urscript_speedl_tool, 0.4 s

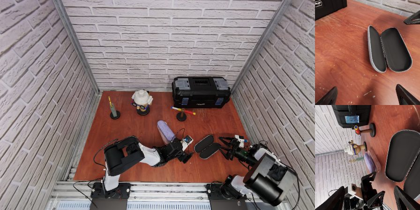R 374 769 338, -70 28 66, 13 95 -27, 77. L 191 832 336, 74 50 45, 55 -6 -84, 88. Camera 900, 1 78 62, 100 -2 0

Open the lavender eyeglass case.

speedl(in_tool([0.000, 0.000, 0.000, 0.00, 0.00, 0.00]), a=5) # right
rq_move(42) # right
speedl(in_tool([0.035, -0.033, -0.063, 0.52, -0.50, -0.85]), a=5) # left
rq_move(11) # left
